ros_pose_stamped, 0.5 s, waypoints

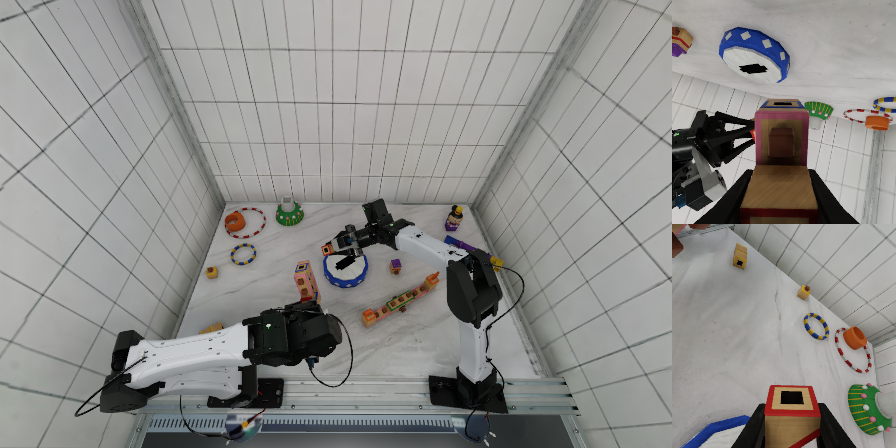R 368 75 189, -7 90 -42, 80 30 51, 31. L 169 131 223, 79 -9 -60, -7 97 -24, 31. Camera -129 61 893, 65 0 -76, 0 -100 0
right_pose: {position: {x: 0.3682, y: 0.0748, z: 0.1886}, orientation: {x: -0.365, y: -0.760, z: -0.467, w: 0.269}}
right_gripper: {position: 0.0309}
left_pose: {position: {x: 0.1692, y: 0.1310, z: 0.2230}, orientation: {x: -0.084, y: 0.892, z: -0.094, w: 0.434}}
left_gripper: {position: 0.0311}

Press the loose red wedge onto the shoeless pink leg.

right_pose: {position: {x: 0.3249, y: 0.1075, z: 0.2026}, orientation: {x: -0.131, y: -0.776, z: -0.560, w: 0.258}}
right_gripper: {position: 0.0000}
left_pose: {position: {x: 0.1742, y: 0.1333, z: 0.2347}, orientation: {x: -0.094, y: 0.876, z: -0.099, w: 0.462}}
left_gripper: {position: 0.0000}
